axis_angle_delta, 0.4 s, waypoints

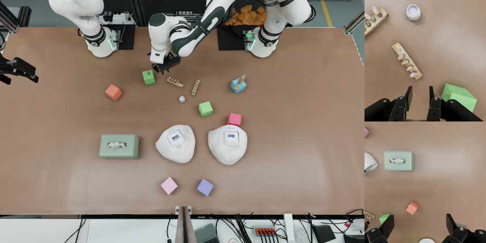R 545 -515 515, -3 4 -100, 4 -100 -4, 89. L 235 -100 108, 4 -1 -100, 49 -87 2, 32. Camera 872 2 1065, -32 0 -95, 0 100 0

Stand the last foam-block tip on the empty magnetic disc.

left position: -0.7 -5.3 0.9; rotation: 0.03 0.05 -1.00 31.2; gripper: 3.2
